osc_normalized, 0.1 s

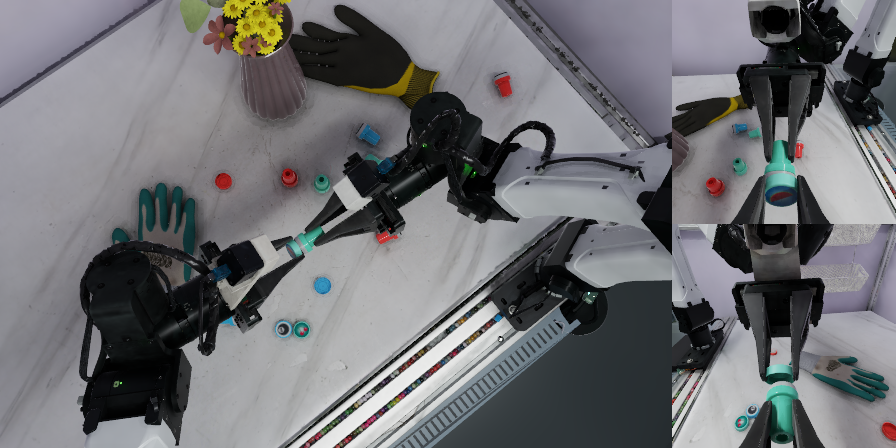R 239 -49 181, 8 99 -9, 100 -8 -3, 17. L 241 -2 190, -7 -95 -30, -100 8 -1, 24. Camera 151 -5 773, 14 -11 -98, -61 -79 0

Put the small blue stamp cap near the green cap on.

[0.000, 0.000, 0.000, -0.001, -0.007, 0.000, 0.95, 0.002, 0.002, -0.009, 0.002, 0.002, 0.003, 0.72]
